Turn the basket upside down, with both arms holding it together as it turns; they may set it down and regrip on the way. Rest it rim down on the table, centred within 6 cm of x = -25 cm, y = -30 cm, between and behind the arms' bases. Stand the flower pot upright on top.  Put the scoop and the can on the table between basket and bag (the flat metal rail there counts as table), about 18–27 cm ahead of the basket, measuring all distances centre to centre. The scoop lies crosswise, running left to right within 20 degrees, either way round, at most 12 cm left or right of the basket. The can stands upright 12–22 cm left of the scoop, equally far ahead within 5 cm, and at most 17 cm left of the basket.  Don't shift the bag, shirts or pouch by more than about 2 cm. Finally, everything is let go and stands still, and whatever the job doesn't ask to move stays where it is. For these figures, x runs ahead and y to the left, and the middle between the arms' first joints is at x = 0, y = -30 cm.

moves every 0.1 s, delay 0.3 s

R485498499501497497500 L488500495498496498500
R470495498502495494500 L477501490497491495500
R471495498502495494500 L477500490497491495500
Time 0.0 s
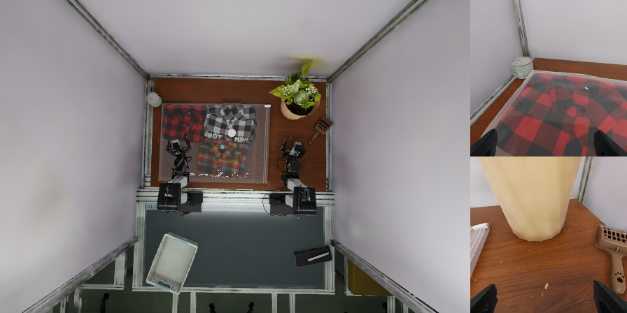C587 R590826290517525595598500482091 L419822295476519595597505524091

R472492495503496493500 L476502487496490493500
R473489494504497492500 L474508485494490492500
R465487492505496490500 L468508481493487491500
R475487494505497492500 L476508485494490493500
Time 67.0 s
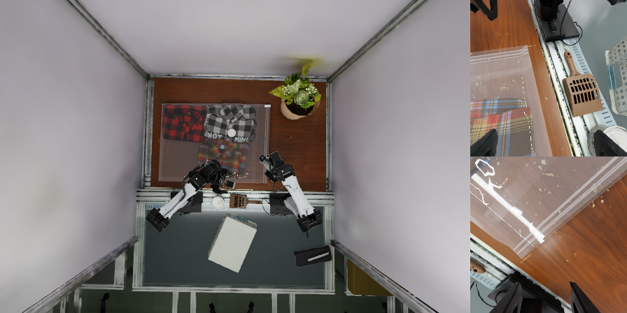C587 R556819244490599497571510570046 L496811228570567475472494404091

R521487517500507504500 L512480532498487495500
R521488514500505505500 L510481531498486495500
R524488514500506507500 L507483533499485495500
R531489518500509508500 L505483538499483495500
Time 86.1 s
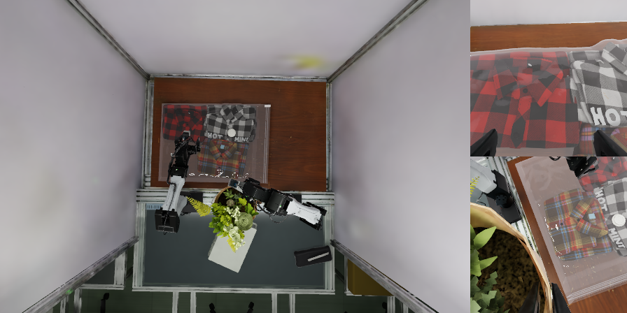C587 R506764226442580513533509594012 L440816295511558580599499487091

R475471463496489518490
R472471461495489518490
R469472455495487518490
R471472461494489518490
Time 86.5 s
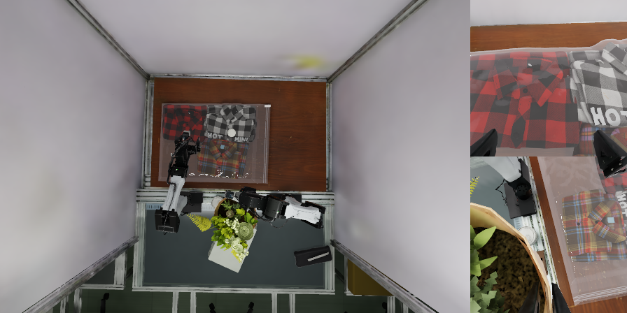C587 R504766215442581504520509598012 L440816295511558580599499487091

R471475462493490517490
R469477459493489516490
R466478452493487516490
R469476458492489516490
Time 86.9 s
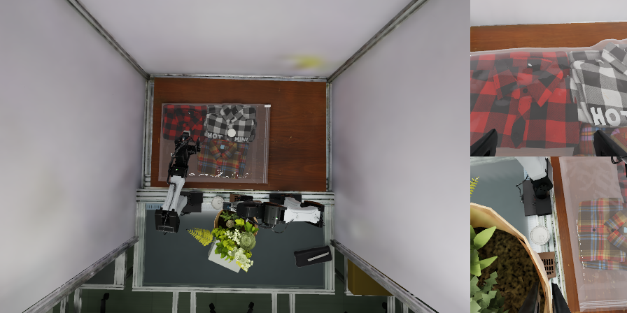C587 R501765204440580497507509599012 L440816295511558580599499487091

R471476459491490516490
R472475457491490516490
R471476450490488516490
R473475455490490515490
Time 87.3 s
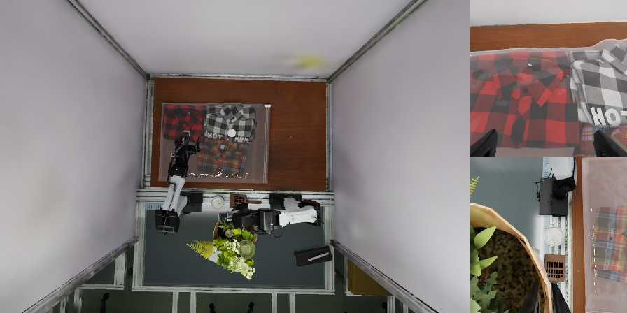C587 R497768193442581489494509599012 L440816295511558580599499487091

R475476455489491515490
R476475452489490515490
R476475446488489515490
R478474453488491514490
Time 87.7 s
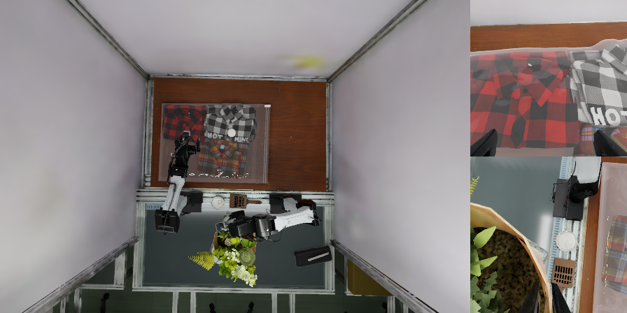C587 R494770183443581483483509598012 L440816295511558580599499487091

R479476454487491514490
R481477452487491514490
R481478445487490514490
R482490450486491514490
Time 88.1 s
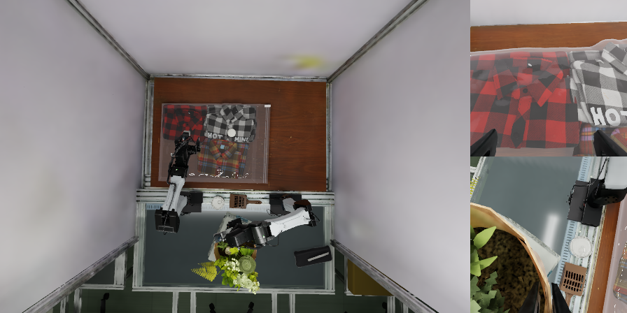C587 R492772173446581477473509596012 L440816295511558580599499487091

R481501460486494513490
R482496474486497513490
R483486481486499515490
R481474481485499519490
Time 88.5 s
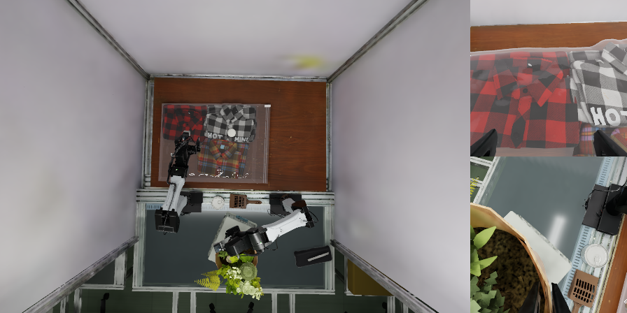C587 R492776162448580472464509593012 L440816295511558580599499487091

R482474482485499517490
R485478485488499513490
R486482488491499510490
R488482488492499509490
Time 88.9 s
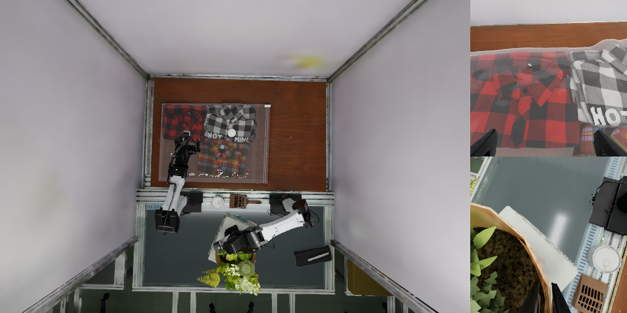C587 R490787159448580471463509592012 L440816295511558580599499487091

R488486490493499508490
R488490491494500507490
R488493492495500507490
R488493492495499507490
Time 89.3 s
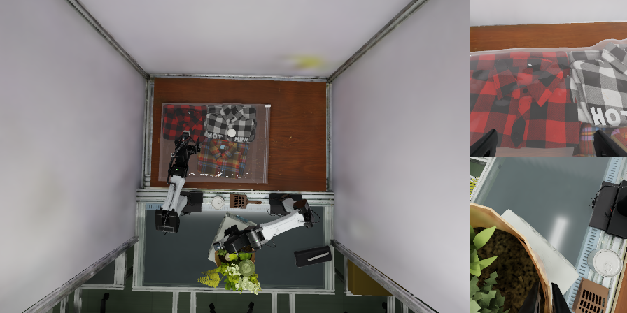C587 R490787159447579470462509592012 L440816295511558580599499487091

R488496493496500506490
R488498494498500505490
R488501495499500504490
R488504496499500504490
R488503496499500504490
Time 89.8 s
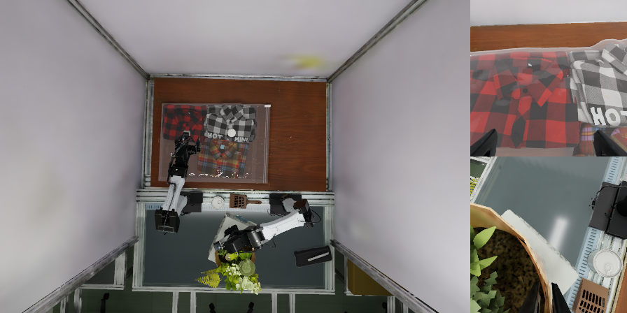C587 R490787159446579470462509592012 L440816295511558580599499487091

R488503496499500504490
R488503496499500504490
R488504496499500504490
R488503496499500504490
R489504496499500503490
R489504496499500503490
R489503496499501503490
R489503496499501503490
R491503496
R491503497
R491503497499501502535
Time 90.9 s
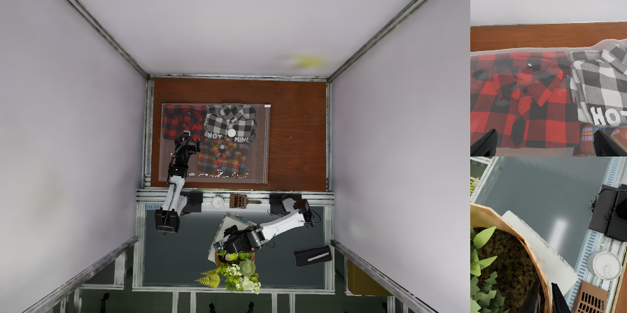C587 R489787159445578470461508592012 L440816295511558580599499487091

R491503497499501502535
R492503497499500501526
R499502500
R503500502
R504500502
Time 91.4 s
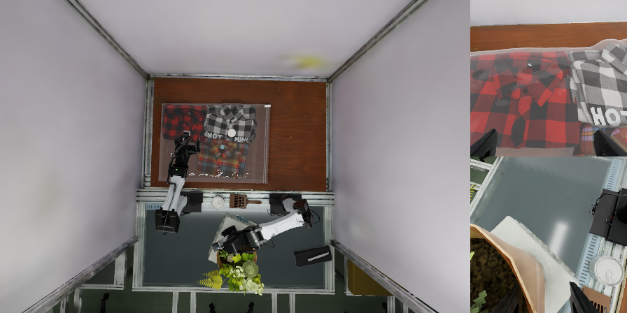C587 R486788158443576469462509592045 L440816295511558580599499487091

R505491503
R506482503
R507468506
R507458508
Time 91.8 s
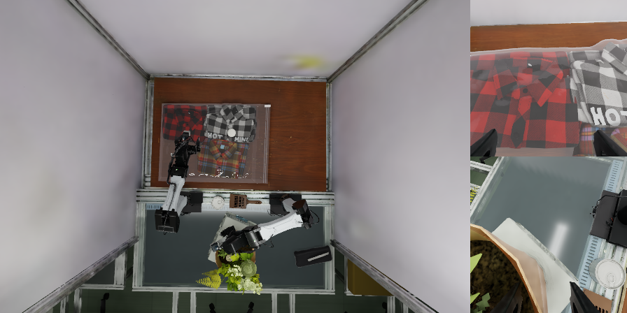C587 R486788157443576469462509592045 L440816295511558580599499487091

R507461523
R507468536502499497500
R508484537503498495500
R509495527503497494500
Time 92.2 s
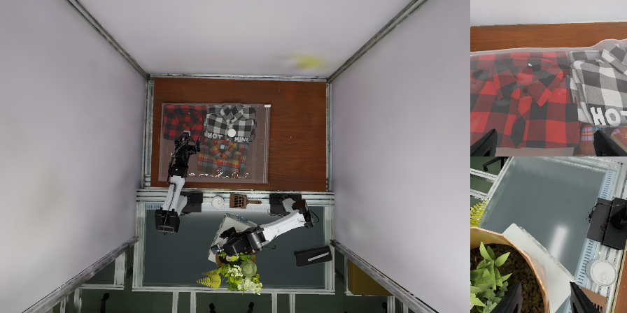C587 R486777159441574468462509592045 L440816295511558580599499487091

R510502516502495494500
R508503510501494495500
R507500508500495497500
R505497508500496498500
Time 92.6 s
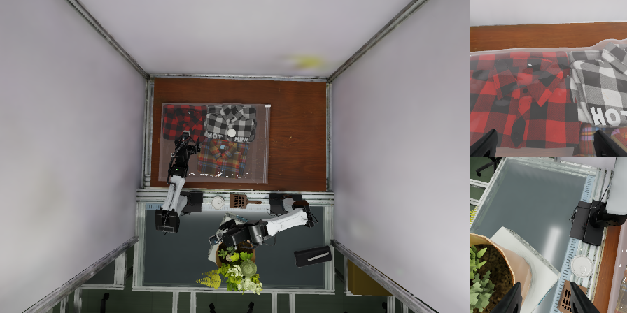C587 R485770171440575472466508594045 L440816295511558580599499487091

R504495507500496499500
R504495506500496499500
R504495507500496499500
R504497504499496499500
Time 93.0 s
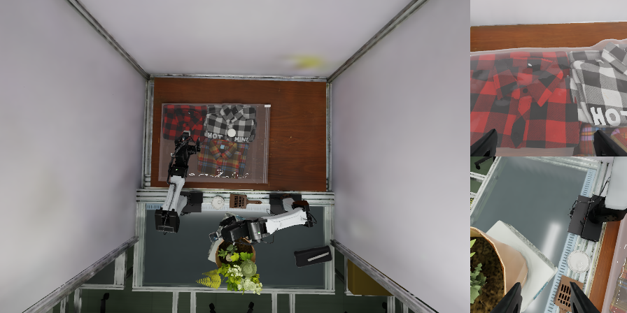C587 R486771174442576471465508593045 L440816295511558580599499487091

R504498501499497499500
R504498499499497499500
R504498498500497499500
R504498498500497499500
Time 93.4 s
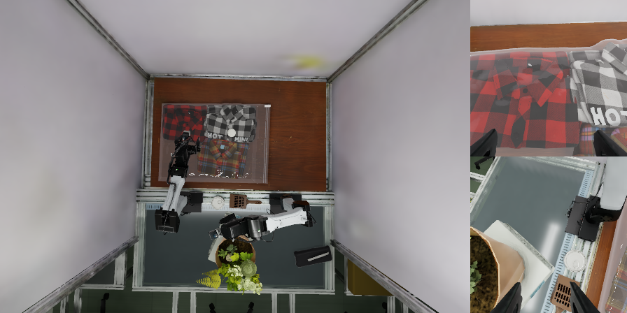C587 R486770177442576471464508593045 L440816295511558580599499487091

R504498498500497499500
R503498498
R502499499
hold
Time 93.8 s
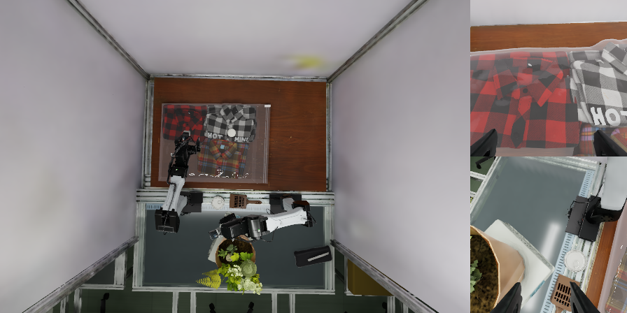C587 R486770177443576470463508593045 L440816295511558580599499487091

hold
hold
hold
hold
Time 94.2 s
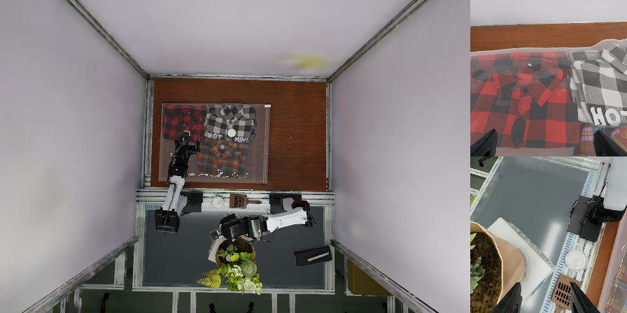C587 R487770176444577469461509592045 L440816295511558580599499487091

hold
hold
hold
hold
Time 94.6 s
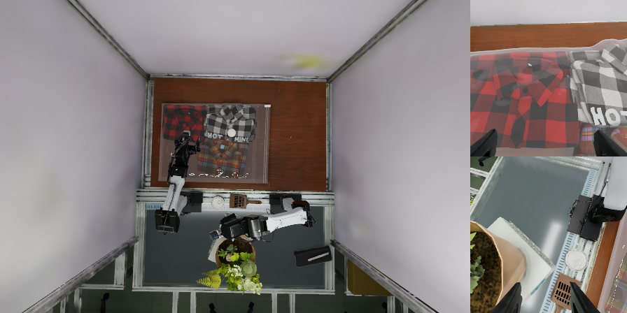C587 R487770176444577469461509592045 L440816295511558580599499487091

hold
hold
hold
hold
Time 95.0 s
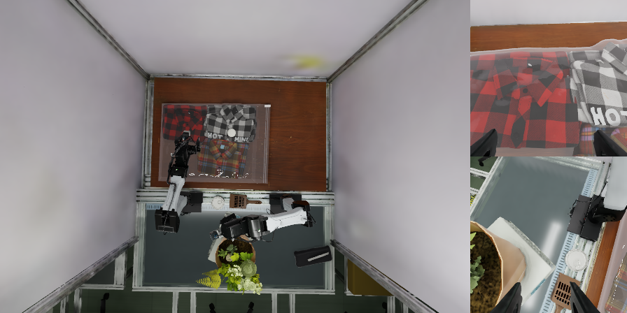C587 R487770176444577469461509592045 L440816295511558580599499487091

hold
hold
hold
hold
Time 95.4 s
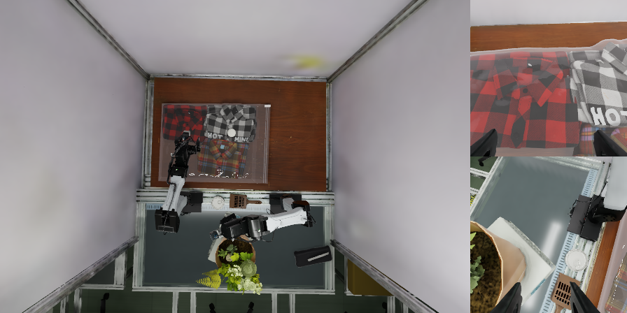C587 R487770176444577469461509592045 L440816295511558580599499487091

done
